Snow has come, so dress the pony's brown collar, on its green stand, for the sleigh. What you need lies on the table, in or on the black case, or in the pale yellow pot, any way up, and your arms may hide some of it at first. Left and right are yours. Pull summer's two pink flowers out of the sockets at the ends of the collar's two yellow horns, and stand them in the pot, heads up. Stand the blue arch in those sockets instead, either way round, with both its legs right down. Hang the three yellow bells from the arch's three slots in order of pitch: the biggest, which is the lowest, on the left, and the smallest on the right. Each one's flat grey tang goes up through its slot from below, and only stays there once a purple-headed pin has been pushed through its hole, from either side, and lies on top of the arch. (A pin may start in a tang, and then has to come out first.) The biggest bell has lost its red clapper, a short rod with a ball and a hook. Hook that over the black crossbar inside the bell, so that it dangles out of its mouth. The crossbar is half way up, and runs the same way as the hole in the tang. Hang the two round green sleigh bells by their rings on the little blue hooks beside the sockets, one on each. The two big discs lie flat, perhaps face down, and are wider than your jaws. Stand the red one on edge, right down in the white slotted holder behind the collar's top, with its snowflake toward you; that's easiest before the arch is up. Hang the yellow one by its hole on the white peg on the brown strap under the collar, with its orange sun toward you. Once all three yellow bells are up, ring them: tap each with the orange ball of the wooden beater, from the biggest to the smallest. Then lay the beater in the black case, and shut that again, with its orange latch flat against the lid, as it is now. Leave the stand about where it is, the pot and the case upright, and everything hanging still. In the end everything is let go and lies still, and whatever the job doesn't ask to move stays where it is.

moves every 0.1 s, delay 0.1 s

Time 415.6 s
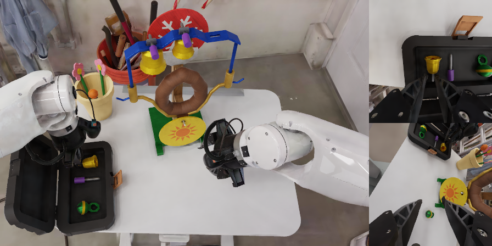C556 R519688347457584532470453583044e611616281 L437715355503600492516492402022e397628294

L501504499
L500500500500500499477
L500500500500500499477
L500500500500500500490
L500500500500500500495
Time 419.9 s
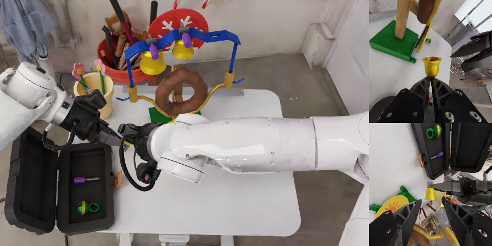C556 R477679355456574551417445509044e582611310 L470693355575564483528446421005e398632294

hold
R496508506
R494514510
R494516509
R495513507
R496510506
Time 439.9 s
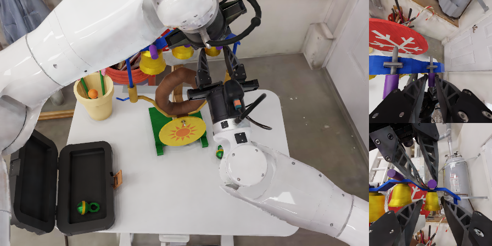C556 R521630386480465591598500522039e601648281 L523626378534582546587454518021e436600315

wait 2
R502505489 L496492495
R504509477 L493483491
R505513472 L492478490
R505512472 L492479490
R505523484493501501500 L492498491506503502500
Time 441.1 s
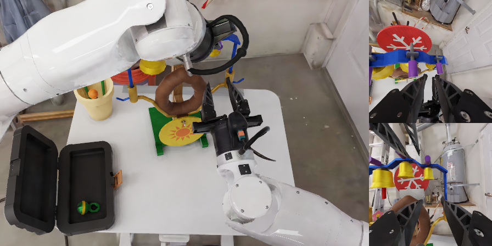C556 R525651375484486598598505517039e604649273 L516627370533575557591460500027e424602312

R504523499491502500500 L495524491510507505505e480501493
R504524500490502500500 L493529490513508506500e477502491
R503525500490502500500 L489532488514510507506
R503522499491502500500 L490533486512511507505
R503521499492502500500 L488534486510511508507
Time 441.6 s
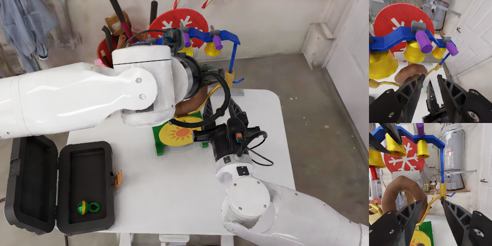C556 R526663375487503599599507513039e604650273 L512640366535564568594472478035e413607308

R503520500492502500500e497507496 L488533487508511508505
R503520500492501500500e497507496 L485532488506512508500
R503517500493501501500 L484532487505512509500
R503516501494502500500 L481532488503512510500
R502515501494502500500 L481531488502513510500e479512483
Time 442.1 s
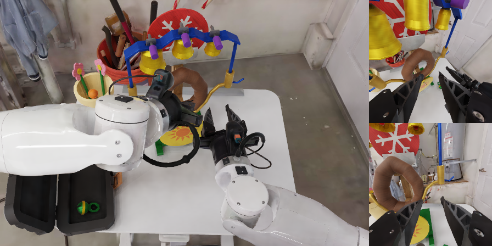C556 R527673374489516598599508509039e603652272 L505656359540562567589492455039e402612301

R502514500495501500500 L478529490500512510500e480511483
R503511500496501500500 L479531488498513511500
R502507500497501500500 L487517494499507507500
R501506501497501500500 L487517493498507507500
R502508501496501500500 L483522491498511510500
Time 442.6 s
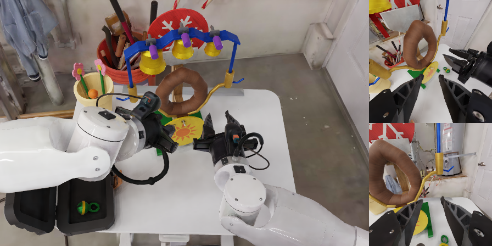C556 R528679374491524597599509507039e602653272 L496668355541570559579505438039e395614294

R503507501497501500500 L479525490498511512500
R502506501498501500500 L480523489497512513500
R501505501 L482521489496512513500
R502504500498501500500 L483519490497511513500
R501504500 L485518488497511514500
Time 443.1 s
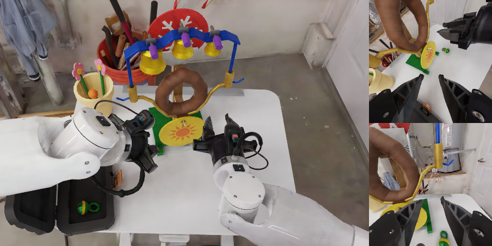C556 R529682374492528596599509506039e602653272 L486680349535582545560518422039e393612292

L486518487496510514500
L489516486495510514500
L490515485495510515500e514480513
L490514486495511516500e517475514
L487514486495510517500
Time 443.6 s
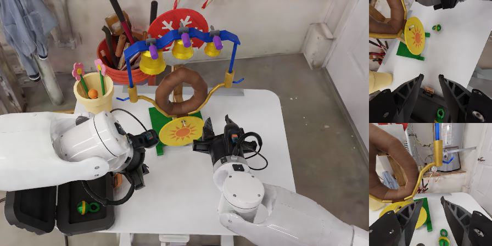C556 R528682374492529595599509505039e602654273 L480688340518593531537523410039e398606296

L486513487495509516500
L485513486494509515500
L481512490495508516500
L480513490495507516500e534466510
L478512491494506516500e536470509
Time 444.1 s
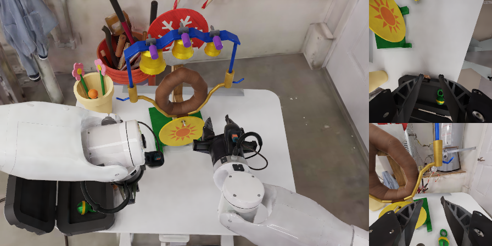C556 R529682374492529596599509505039e602654273 L473695333495598520515520403039e411592303

L476512491494505516500
L474512493494505516500
L474512492493504515500e536484506
L474510494494503514500e535486505
L476509496495503513500
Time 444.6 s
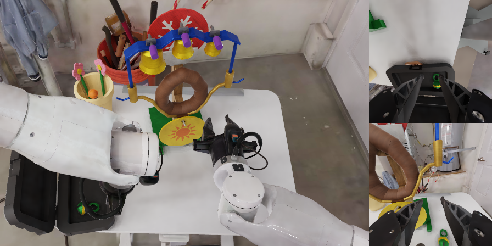C556 R529682375492529596599509505039e602654273 L461702328469595508502509400039e428583307

L480507497496503511500
L489505497498501506500
L491504497498500504500e526490498
L490504497498501505500e532487497
L488502500499502506500
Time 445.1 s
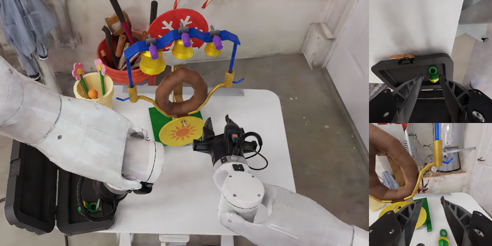C556 R529682375492529596599509505039e602654273 L455704326458591505498504400039e441581309

L490503498498501505500
L492503498498500504500e523496498
L492503498498500504500e529493496
L490501500499501505500
L492501500499501504500
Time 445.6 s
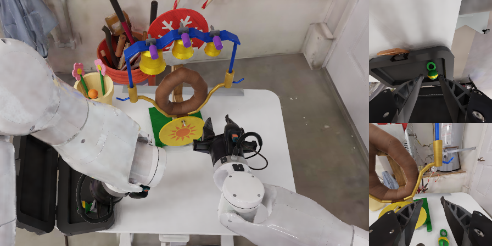C556 R529682375492529596599509505039e602654273 L451706325451587503496501400039e451579308

L496501499e514498497
Le511497497
L498499501
hold
hold
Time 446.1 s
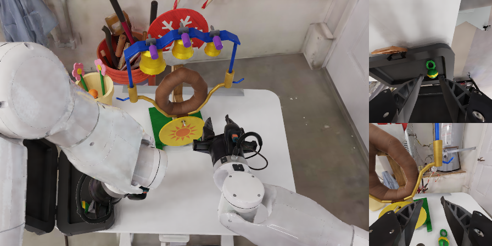C556 R529682375492529596599509505039e602654273 L450706324450586502495500400039e455579308

hold
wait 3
L495509500
L489519500
L486524498500499500500
L486523498e513513505
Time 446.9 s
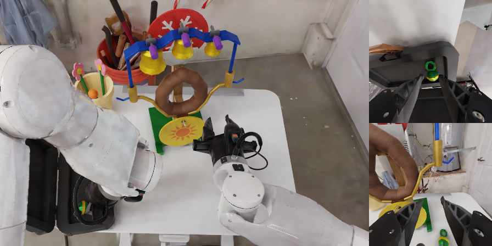C556 R529682375492529596599509505039e602654273 L446712324450586502496500400039e455582309

L492513498e515505500
L496503501
L499500501500499500460
L500500500500500500460
L500501500500500500468
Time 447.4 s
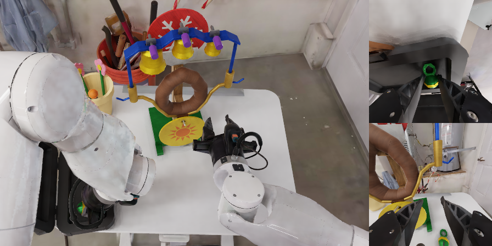C556 R529682375492529596599509505039e602654273 L444715324450586502497500400032e457583310

L500501500500500500468
L500500500500500500468
L500488500
L500475500
L501469501
L501469500e505472481
L500482500e507483487
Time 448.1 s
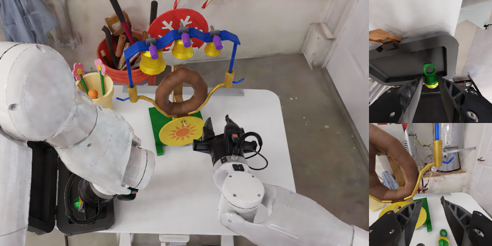C556 R529682375492529596599509505039e602654273 L444705324450587501497500400032e456576306

L499494501
hold
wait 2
L503492508501499492490
L506485517502499483490
L504481523504499481490
